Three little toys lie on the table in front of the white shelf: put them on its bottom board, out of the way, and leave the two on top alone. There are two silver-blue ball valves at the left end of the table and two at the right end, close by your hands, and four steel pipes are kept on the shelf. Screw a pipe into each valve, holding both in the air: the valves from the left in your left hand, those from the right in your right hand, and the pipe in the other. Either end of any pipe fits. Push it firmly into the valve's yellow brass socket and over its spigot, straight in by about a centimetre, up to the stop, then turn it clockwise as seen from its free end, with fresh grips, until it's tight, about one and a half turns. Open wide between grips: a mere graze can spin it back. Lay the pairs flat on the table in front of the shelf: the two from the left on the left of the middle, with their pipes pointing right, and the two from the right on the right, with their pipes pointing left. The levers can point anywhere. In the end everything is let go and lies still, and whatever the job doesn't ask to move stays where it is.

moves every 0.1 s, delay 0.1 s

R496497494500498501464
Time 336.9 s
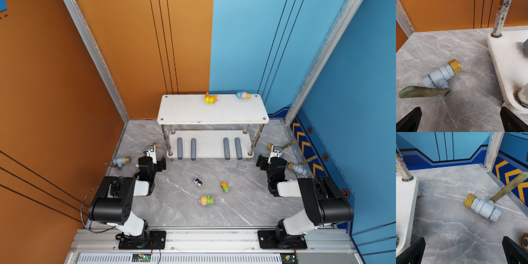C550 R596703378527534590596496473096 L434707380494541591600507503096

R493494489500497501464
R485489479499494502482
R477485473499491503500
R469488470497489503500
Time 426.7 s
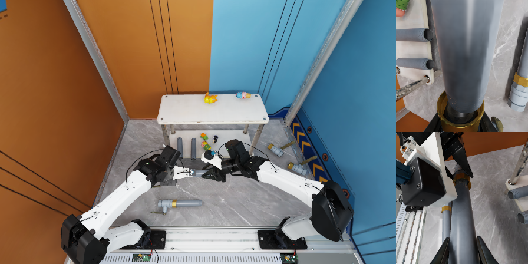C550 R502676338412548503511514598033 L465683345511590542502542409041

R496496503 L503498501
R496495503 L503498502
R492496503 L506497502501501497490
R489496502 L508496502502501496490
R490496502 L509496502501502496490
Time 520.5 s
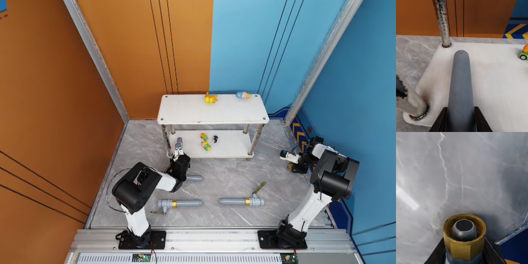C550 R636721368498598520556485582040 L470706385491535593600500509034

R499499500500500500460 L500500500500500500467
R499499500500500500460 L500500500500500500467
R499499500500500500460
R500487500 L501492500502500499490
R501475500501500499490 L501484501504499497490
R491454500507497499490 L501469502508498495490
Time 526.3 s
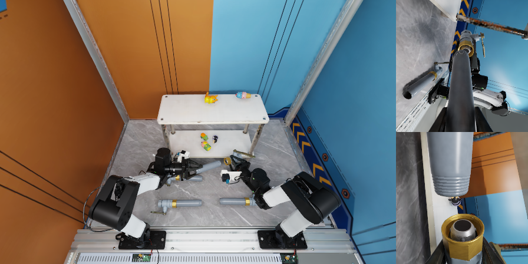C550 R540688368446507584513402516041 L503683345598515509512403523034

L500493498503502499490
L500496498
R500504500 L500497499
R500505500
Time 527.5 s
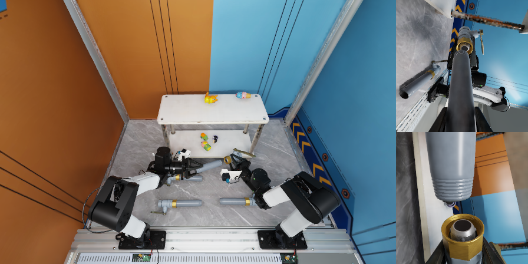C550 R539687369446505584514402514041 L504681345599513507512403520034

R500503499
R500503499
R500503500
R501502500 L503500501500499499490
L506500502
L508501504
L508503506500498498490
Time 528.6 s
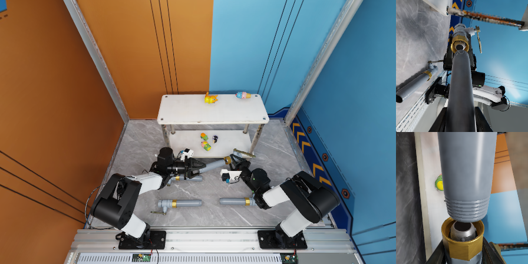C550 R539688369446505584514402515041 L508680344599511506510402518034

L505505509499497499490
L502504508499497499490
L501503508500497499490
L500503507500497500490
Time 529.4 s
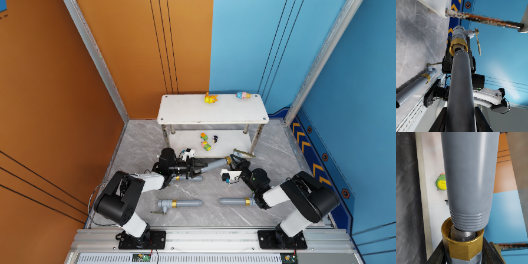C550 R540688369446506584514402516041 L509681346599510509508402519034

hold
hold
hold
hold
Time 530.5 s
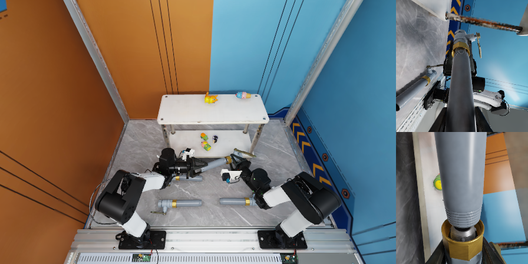C550 R540687369447504585515402514041 L509681347599510510508402519034

R498500500
R497500499
R497500499
R498500499
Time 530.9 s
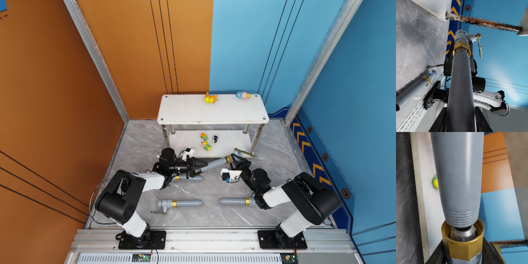C550 R540687368448504585515402514041 L509681347599510510508402519034

hold
hold
hold
hold
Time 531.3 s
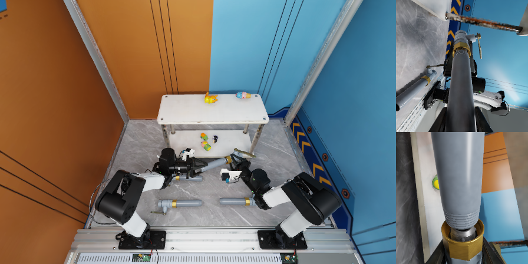C550 R540687368448504586515402514041 L509681347599510510508402519034

hold
R497500499501501500490
R495499498501502500490
R495499498
R497500499
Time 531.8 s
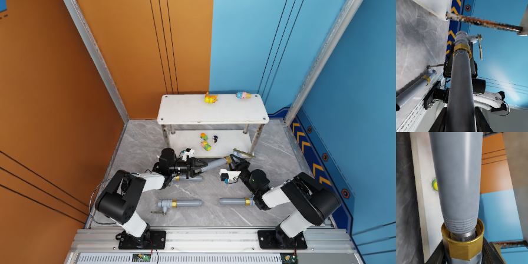C550 R539686368449504586515402513041 L509681347599510509508402519034

R497500500
R496500499
R495500499
R494499499
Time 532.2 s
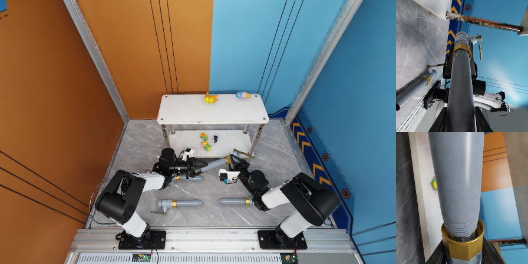C550 R538686367451504587515402513041 L509681346599510509508402519034

R494499499
R494499499
R489498497500496500490 L499500503499501501490
R485497496500493501490 L499500504499502501490
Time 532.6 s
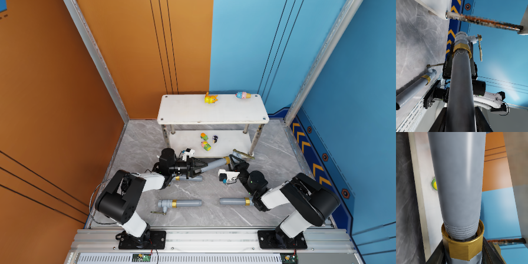C550 R538686367452504588515402512041 L509681346599510509508402519034

R485496496500493501490 L500500504
R484494496501492501490 L501499505
R482492495502491502490 L501499505
R482491495502491502490 L501498505
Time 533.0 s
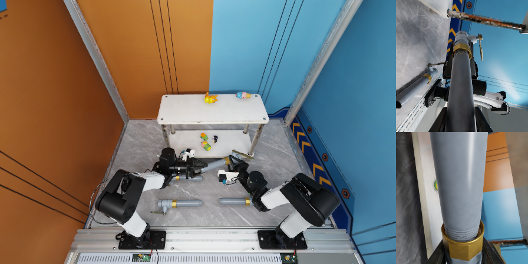C550 R537687367451505587514402514041 L509682346599510507509402519034

R482491495502491502490 L501498505
R483491495502491502490 L502498505
R483491495502491502490 L501498505
R483491495502491502490 L501498504
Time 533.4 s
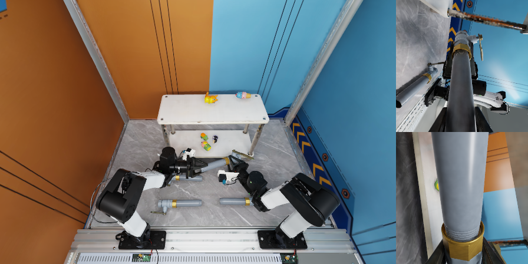C550 R537687367451505587514402514041 L509682347599511506509403520034

R485492497502492502490 L500498502
R488493498502494501490 L499498502
R491494499501496501490 L499499501501500500490
R493495500501496501490 L499499500
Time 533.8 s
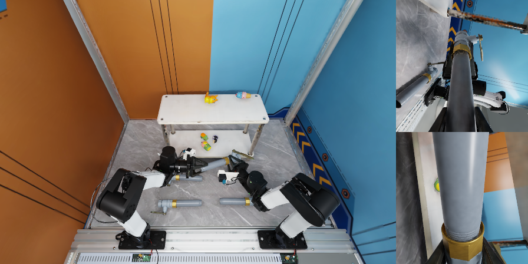C550 R537687367451505587514402514041 L509681347599511506509402520034

R493495500501496501490
R493495500501496501490
R493495500501496501490
R493495500501496501490
R493495500501496501490
R493495500501496501490
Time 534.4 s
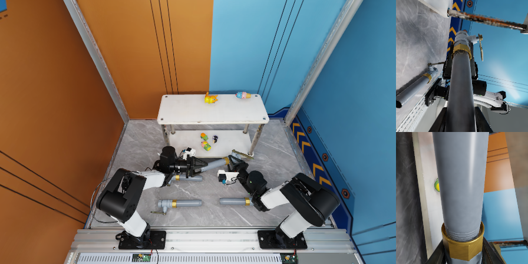C550 R537687367451505587514402514041 L509682347599511506509402520034

R494495499501497501490
R494496499501497501490
R495496498501497501490
R495496498501497501490
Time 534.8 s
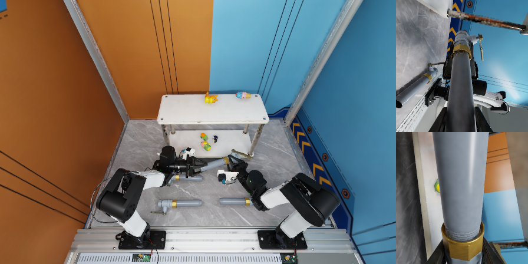C550 R537687367450505587514402514041 L509682347599511506509402520034

R496496498501497501490
R497496499
R499496500
R499496500
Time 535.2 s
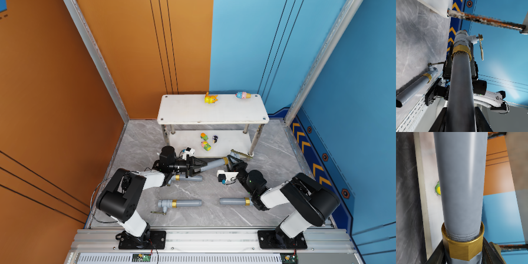C550 R536687367448505586514402515041 L509681347599511505509402520034

R499497500
R499497500
R499497500
R499497499
R499497499
R500498499
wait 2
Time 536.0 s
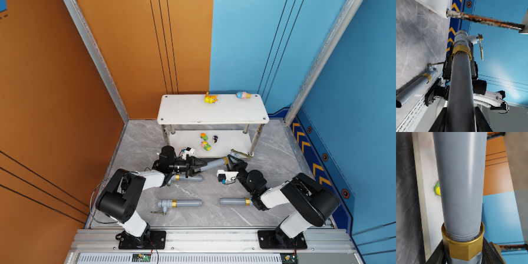C550 R536686367448505586514402514041 L509681347599510506509402519034

hold
R498500499493498497490 L500501500507501503490
R497500498486496494490 L501502500515503506490
R497501498480495491490 L501502501521504509490
R496506498475494490490 L501505501523504511490
R494515496471493488490 L499512500523503513490
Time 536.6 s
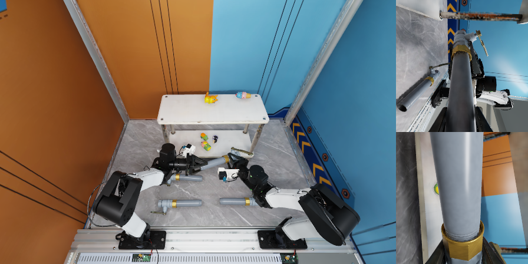C550 R536682367448517584508403524041 L509678348599513505513401499034

R494521493468492488490 L499517498522503514490
R495523491467492488490 L499517497522504515490
R497521490467493488490 L501516496523505514490
R499517489468493488490 L501513496524505514490
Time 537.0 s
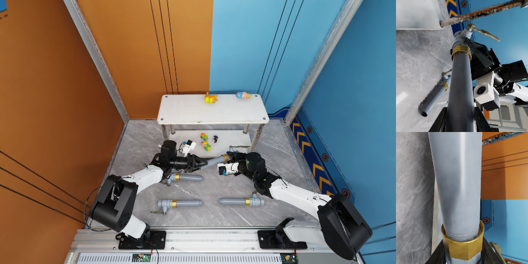C550 R536684368448544573495413549041 L508680349597523507524407474034

R499516489469494488490 L500513497524505514490
R500518490469494488490 L499513497523504514490
R501519489468494487490 L499514497523505514490
R501518489475495491490 L499514496515504511490
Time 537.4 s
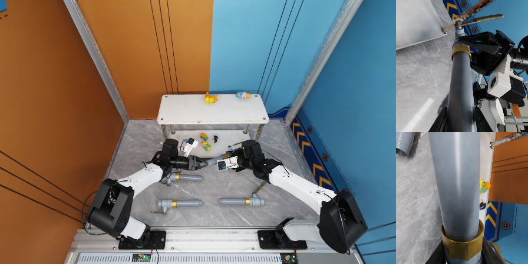C550 R535684368451567556483430569041 L507681350594532512533420449034

R502516488483497494490 L500513496508503508490
R503515488489498497490 L501512494501503505490
R502513490491498498490 L500511495499502503490
R501510492493499498490 L499509497498501502529
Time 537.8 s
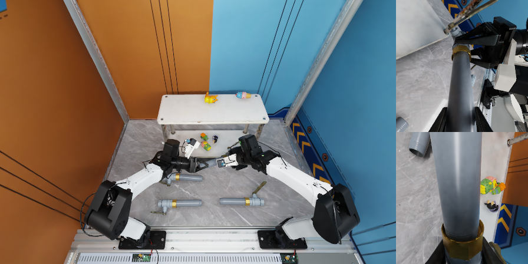C550 R536686366453573549480437575041 L507683350593535512536427441034

R501509493493499498490 L499508497497500502529
R501509494494499498490 L499508498497500502525
R508509500496502496490 L498507498497500501500
R513509504498505495490 L498506499497500501500
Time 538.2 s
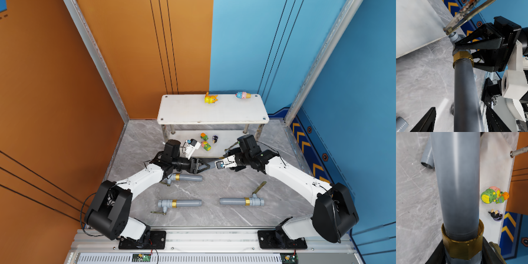C550 R532686363448574542477440577041 L508683350592536512536428441061

R513507505500505495490 L498506499
R511504506501505496490 L498505499499498498500
R509502506502504497490 L499503499501496496500
R507501505501503497490 L499502499503491492500
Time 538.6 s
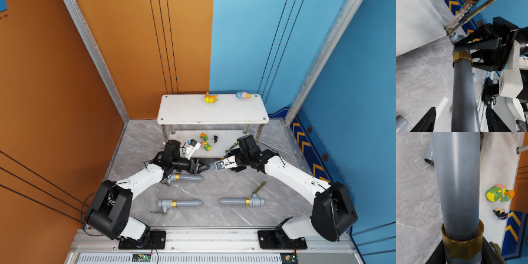C550 R534688364451576542477442578041 L507685349592536512536427442061

R504501502 L498497501506487489500
L498489503509484486500
L500480507512483484500
L500477509513484485514
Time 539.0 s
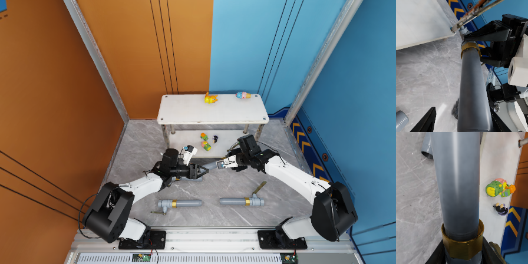C550 R536688364454577544477442578041 L507690348592530524538425446061

L500476510512486486514
L499477509492486482508
L499480506472486478500
L498486504455486475500
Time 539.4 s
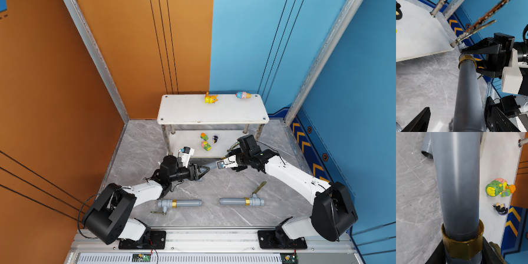C550 R536688364454577544477442578041 L508685350591519536535419453075

L498492501445487473500
L498495499441488473500
L498496499439488472500
L498497498437488472500
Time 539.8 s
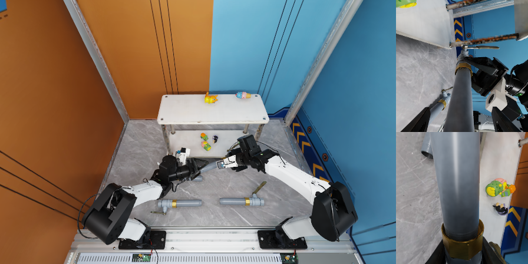C550 R536688364454577544477442578041 L509683349591517538516402507075

L498498498437488472500
L498498498454491479500
L498498498472494486500
L498498498486496492500
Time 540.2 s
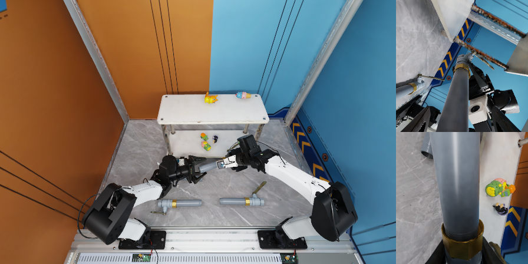C550 R536688364454577544477442578041 L509680349591517538494415553075

L498499498493498495500
L498499499496498497500
L498499498498499498500
L498499499
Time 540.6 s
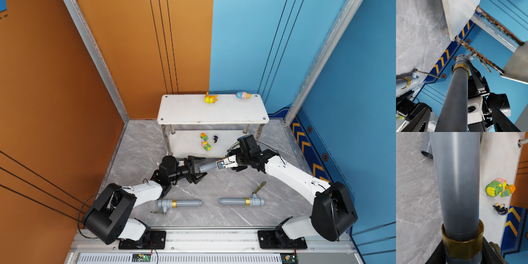C550 R536688364454577544477442578041 L509680349591517538491419558075

L499498499
L500497500
L500497500
L500498500
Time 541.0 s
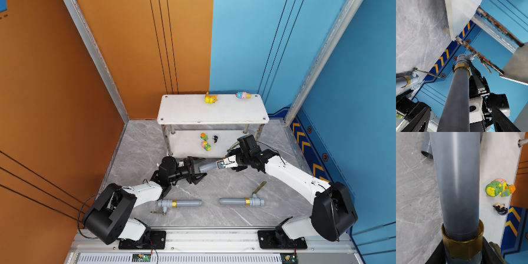C550 R536688364454577544477442578041 L509680348591517538490420559075

hold
hold
hold
hold
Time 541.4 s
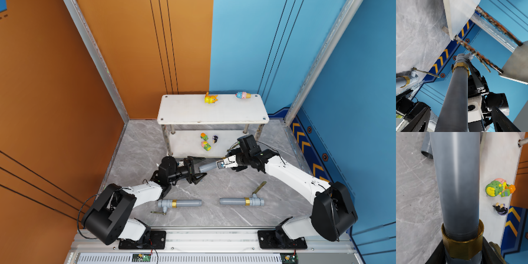C550 R536688364454577544477442578041 L509680348591516538490419558075

hold
L500502499501499500500
L500503497503497500500
L500503497502498500460
L501500499502499499460
L501497502502499499460
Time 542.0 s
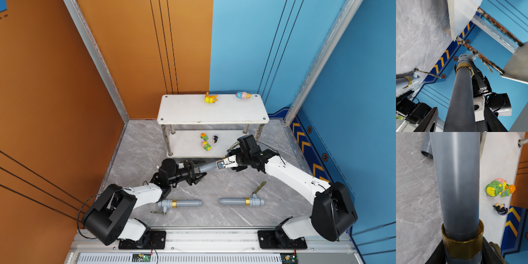C550 R536688364454577544477442578041 L509681347590516540489419558036

L501497502502499499464
L501498502501499500466
L501498502501499500466
L501498502501499500466
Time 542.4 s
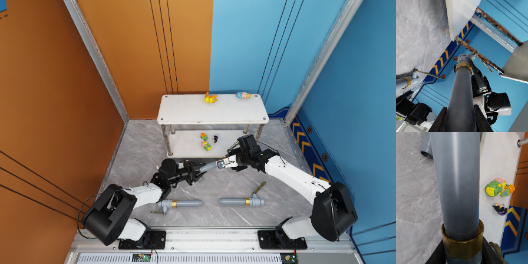C550 R536688365453577544477442578041 L509681347590516540489419557034

R497500498500499501490 L501498502522503509490
R494499497500498502490 L500498502543506518490
R491498496500498503490 L500498501561509526490
R488497495500497503490 L500498501570511530490
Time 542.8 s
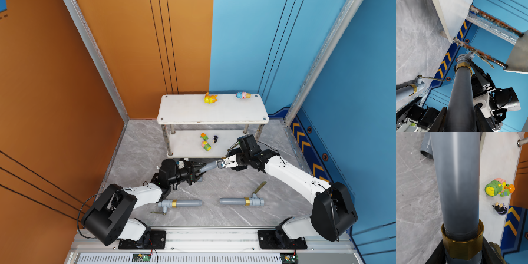C550 R536688365453577544477442578041 L509682348590515541502405532034

R489497495500497503490 L501498500574512532490
R489497495500497503490 L501499500576513533490
R489497495500497503490 L501499499577513534490
R489497495500497503490 L501500499577513535490
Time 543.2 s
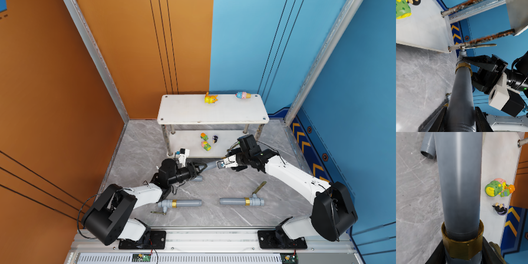C550 R536688365453577544477442578041 L508684350590514541531413462034

R489497495500497503490 L501501499577513535490
R490497495500497503490 L501501498577513536490
R490497496500497503490 L501503498577513536490
R490497496500497504490 L501504497576513536490
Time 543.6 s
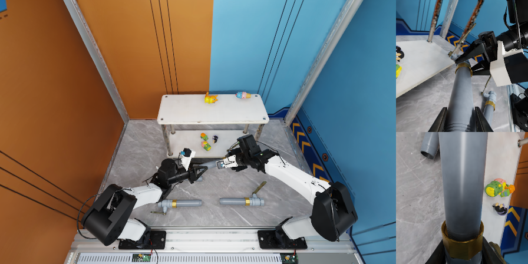C550 R535688364454577544477442578041 L506683352591513540542475413034

R491497496500497503490 L502505497576513536490
R491497496500497503490 L501505498575512536490
R492497496500497503490 L501506498575512537490
R492497496500497503490 L501507499575511537490
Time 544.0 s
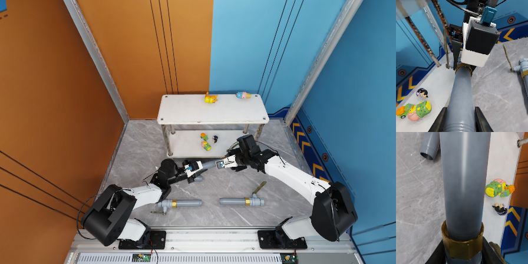C550 R535688364453577544478442578041 L506681354591513539526554420034

R493498496500497502490 L501508499574511537490
R494499495500496502490 L501509499574511537490
R497500496500497501490 L501509500571510535490
R500502497499498500490 L501509500568510534490
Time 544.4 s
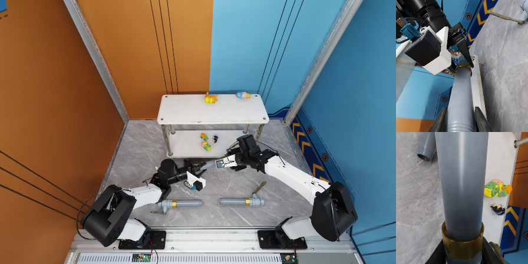C550 R534687365453576545480441578041 L506678354591514539494598479034

R501502496 L501509500553507527490
R504504497499498499490 L500509501533505518490
R506505498499499498490 L500509501517502511490
R507505498 L500508501507501507490
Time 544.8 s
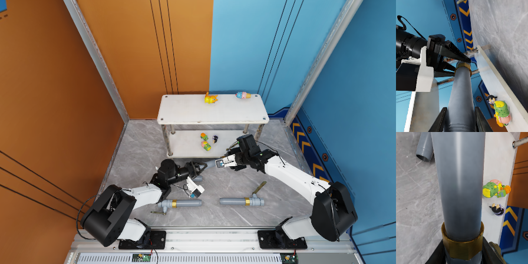C550 R534687365452575545480440578041 L507676353591514539475594523034

R507505498 L500508502502500504490
R507505498 L500508502499500503490
R507505498 L500508501498500502540
R507505498 L500508501497500502540
